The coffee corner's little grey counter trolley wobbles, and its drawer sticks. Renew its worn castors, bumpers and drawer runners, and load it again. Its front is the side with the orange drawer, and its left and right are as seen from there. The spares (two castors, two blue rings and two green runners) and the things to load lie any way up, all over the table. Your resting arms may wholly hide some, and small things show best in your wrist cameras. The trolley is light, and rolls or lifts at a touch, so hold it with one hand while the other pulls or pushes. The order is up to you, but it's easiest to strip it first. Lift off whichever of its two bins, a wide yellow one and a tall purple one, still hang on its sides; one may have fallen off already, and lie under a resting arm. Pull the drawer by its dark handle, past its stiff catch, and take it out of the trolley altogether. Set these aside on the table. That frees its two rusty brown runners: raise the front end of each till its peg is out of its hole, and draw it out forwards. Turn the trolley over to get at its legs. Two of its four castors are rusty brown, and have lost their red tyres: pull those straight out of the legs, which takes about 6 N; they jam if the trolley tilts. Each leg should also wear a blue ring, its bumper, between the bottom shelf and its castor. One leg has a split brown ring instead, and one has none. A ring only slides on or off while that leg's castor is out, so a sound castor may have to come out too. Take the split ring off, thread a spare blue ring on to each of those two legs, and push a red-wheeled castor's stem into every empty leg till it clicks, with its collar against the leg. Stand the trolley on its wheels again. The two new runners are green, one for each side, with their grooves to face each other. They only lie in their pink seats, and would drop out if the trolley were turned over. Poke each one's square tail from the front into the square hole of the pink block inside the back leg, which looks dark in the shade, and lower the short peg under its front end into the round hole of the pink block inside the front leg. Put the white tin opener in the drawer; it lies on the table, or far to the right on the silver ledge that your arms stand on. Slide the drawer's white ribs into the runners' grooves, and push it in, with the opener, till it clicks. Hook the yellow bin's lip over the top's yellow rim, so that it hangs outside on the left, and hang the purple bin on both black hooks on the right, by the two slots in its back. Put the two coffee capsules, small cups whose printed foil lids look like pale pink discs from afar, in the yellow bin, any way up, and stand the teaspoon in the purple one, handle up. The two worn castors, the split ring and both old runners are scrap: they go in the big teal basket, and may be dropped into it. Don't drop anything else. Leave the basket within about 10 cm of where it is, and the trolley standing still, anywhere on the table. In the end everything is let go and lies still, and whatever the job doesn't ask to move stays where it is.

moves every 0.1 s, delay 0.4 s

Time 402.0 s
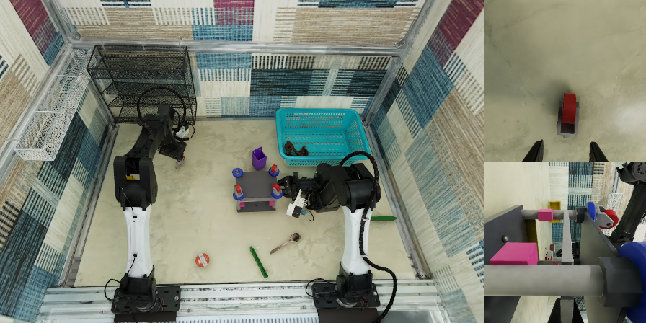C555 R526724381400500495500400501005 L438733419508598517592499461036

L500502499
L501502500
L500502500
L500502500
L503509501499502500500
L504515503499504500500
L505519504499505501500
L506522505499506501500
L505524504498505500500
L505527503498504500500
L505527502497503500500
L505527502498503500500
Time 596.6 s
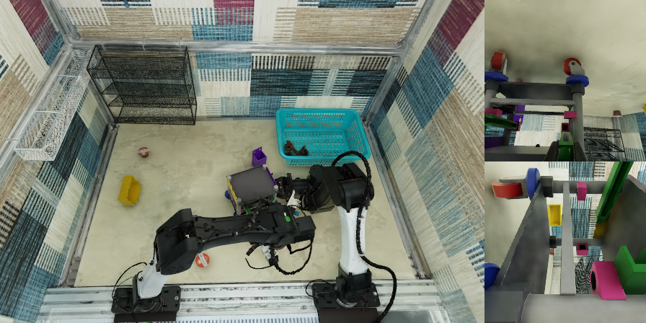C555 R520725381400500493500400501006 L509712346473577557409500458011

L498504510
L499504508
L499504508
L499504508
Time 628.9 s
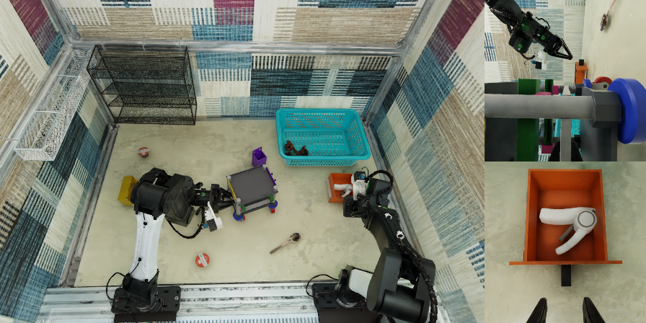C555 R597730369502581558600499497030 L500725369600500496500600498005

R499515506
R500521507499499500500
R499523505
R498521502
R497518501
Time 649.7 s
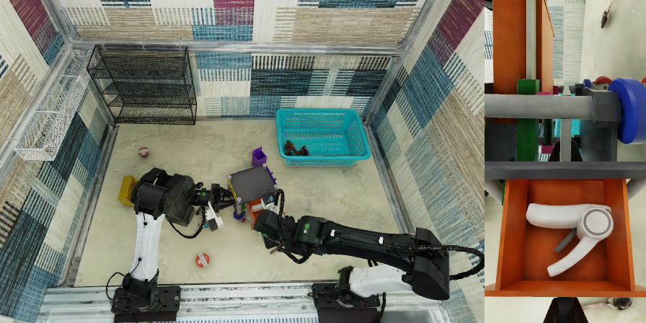C555 R523716344480582554594499535011 L500725369600500497500600498005

R488501518 L500500497
R489502517 L501500498
R490502515 L500500498
R490502513501499502490
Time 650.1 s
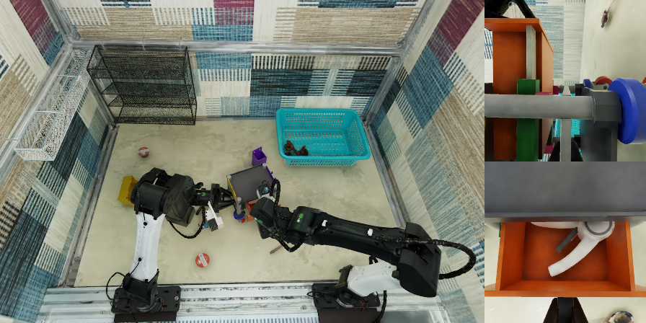C555 R521716350480582554593499536011 L500725369600500497500600498005

R491502512
R491502512
R490502513500499502490
R491501511
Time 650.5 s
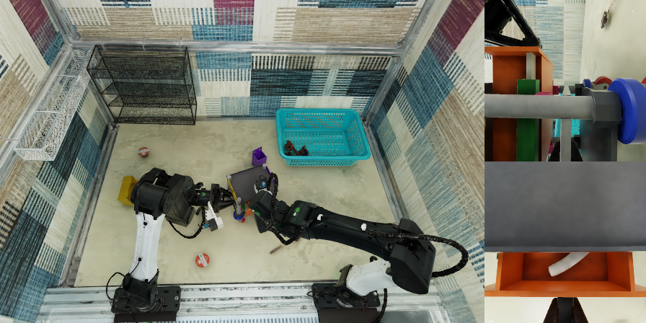C555 R519716354480582554593499536011 L500725369600500497500600498005

R492502509 L502500499
R494502508 L502500498
R494502507 L502500498
R494502507 L502500498
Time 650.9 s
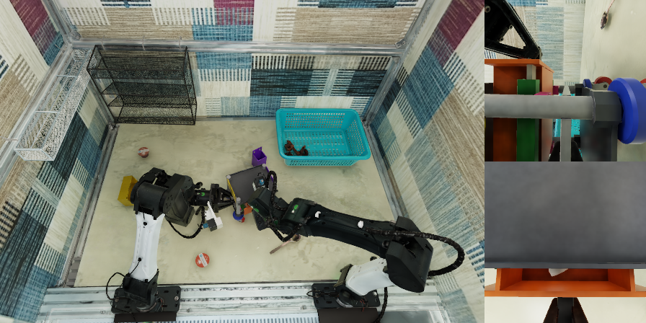C555 R518716356479582553593499537011 L499725369600500497500600498005

R494502507 L502500498
R494502506 L502500498
R495502505 L502500497
R496501503 L502500496
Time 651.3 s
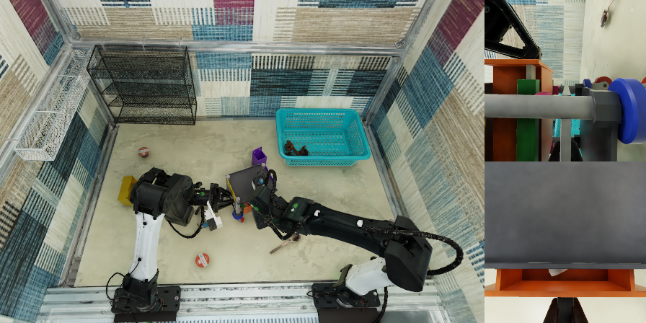C555 R518716356479582553593499538011 L499725370600500497500600498005

L502500496
R499500497 L501500497
R499500497 L501500497
R499500497 L501500497
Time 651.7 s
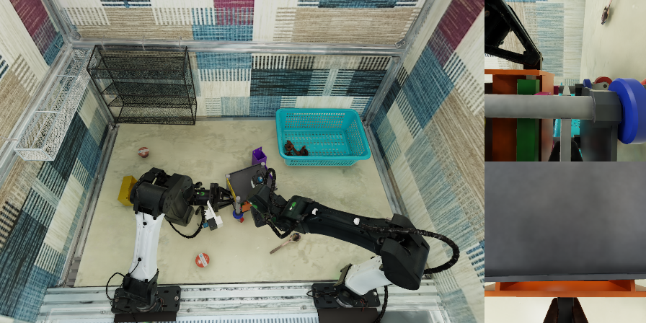C555 R517717358479581554593500537011 L499725370600500498500600498005

R500500498 L501500497
L501500497
R500500498499500500514 L501500497
R500500498499500500514 L501500497
R500500499499500500512 L501500498
L499500503
L498500503
L499500503
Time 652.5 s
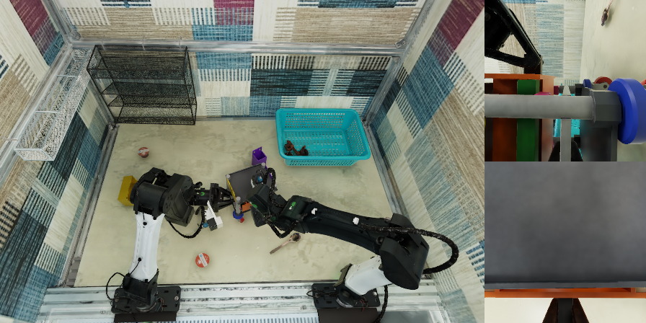C555 R517717358478581554593500537023 L500725369600500496500600498006

R503493492 L499500503
R505485484500499500500 L499500503
R506473484500499499533 L499500503
R507462487500500498533 L499500505
R506454505500501495517 L499500507500496500496
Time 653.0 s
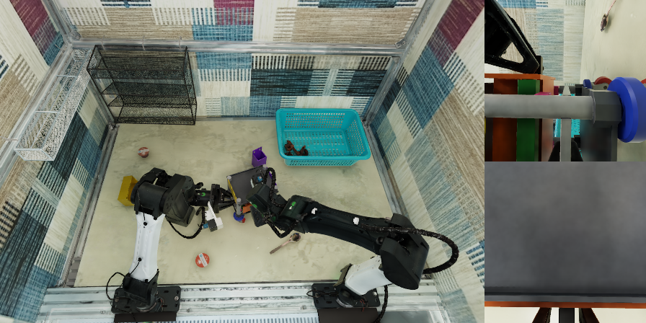C555 R517717358478582553593500537023 L500725368600500495500600498006

R505453518498501491500 L498500508500496500496
R505463532497501486500 L498500507500496500496
R505478540494500482500 L498500506
R508498538492498480500 L499500506
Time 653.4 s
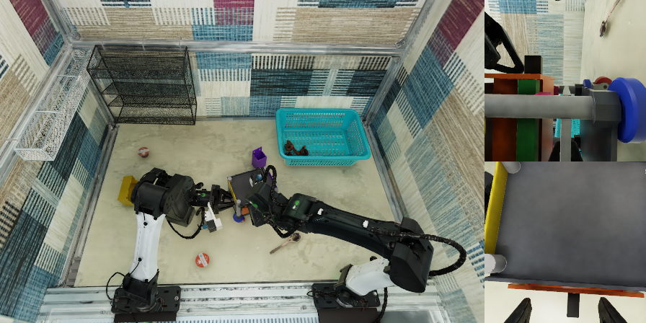C555 R514704356474580554592504539055 L500725367600500493500600498006

R509509534491496481500 L499500505
R510513528491495483500 L500500503
R510514529491495485500 L500500502
R510515531491495486500
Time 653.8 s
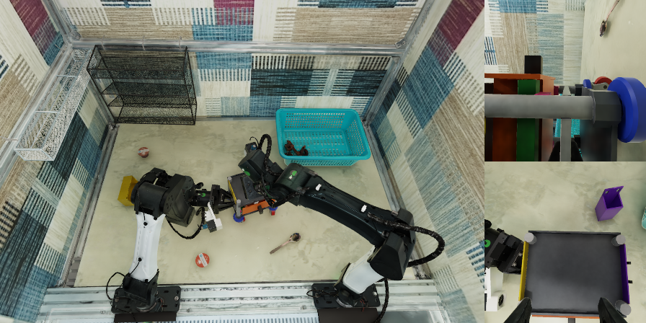C555 R509689372480580556594499535055 L500725367600500493500600498006

R510516531491495487500
R512521530491495487500
R514524529491495487500
R515526527491495488500
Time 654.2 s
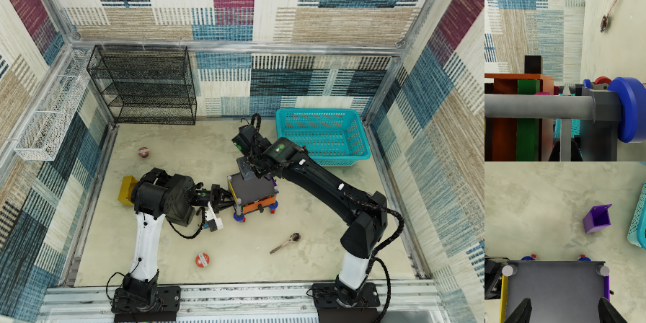C555 R509689385487584552593491537055 L500725368600500495500600498005

R517530526490495489500
R518535524490495490500
R517536521490495490500
R516540517491495491500
